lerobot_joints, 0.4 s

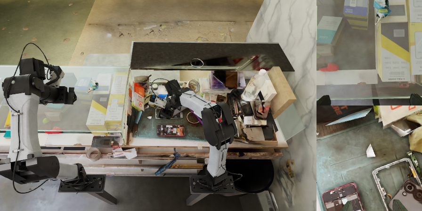R joints 26 110 78 -39 -21 -42, 355 -69 85, 12 45 -89, 95 -31 -3, 47. L joints 12 78 99 -84 6 11, 281 354 322, 47 -1 -88, -1 -100 1, 92. Camera -173 -45 938, 56 0 -83, 1 -100 1
{"right_j1.pos": 26.4, "right_j2.pos": 109.7, "right_j3.pos": 78.2, "right_j4.pos": -39.5, "right_j5.pos": -20.6, "right_j6.pos": -41.6, "right_grip.pos": 51, "left_j1.pos": 12.3, "left_j2.pos": 78.0, "left_j3.pos": 99.1, "left_j4.pos": -83.5, "left_j5.pos": 6.3, "left_j6.pos": 11.2, "left_grip.pos": 100}

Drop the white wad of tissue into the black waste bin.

{"right_j1.pos": 28.9, "right_j2.pos": 113.7, "right_j3.pos": 82.8, "right_j4.pos": -38.0, "right_j5.pos": -21.6, "right_j6.pos": -42.0, "right_grip.pos": 52, "left_j1.pos": 12.3, "left_j2.pos": 78.0, "left_j3.pos": 99.1, "left_j4.pos": -83.5, "left_j5.pos": 6.3, "left_j6.pos": 11.2, "left_grip.pos": 100}
